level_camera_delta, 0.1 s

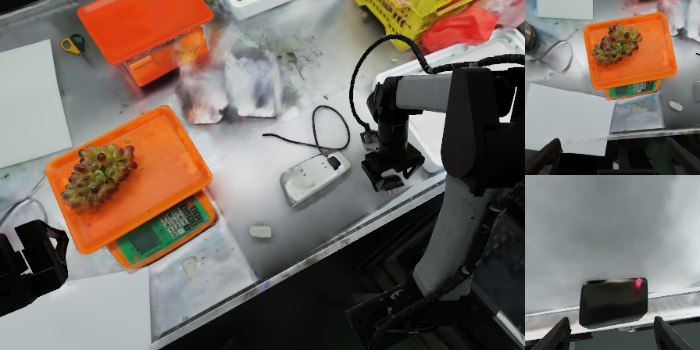R 311 691 250, 27 88 -40, 92 -11 38, 76. L -265 336 35, -19 88 44, 92 0 39, 93. Camera 729, 0 93 36, 100 0 0

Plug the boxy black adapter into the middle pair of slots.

R504512505504499499501 L500500500
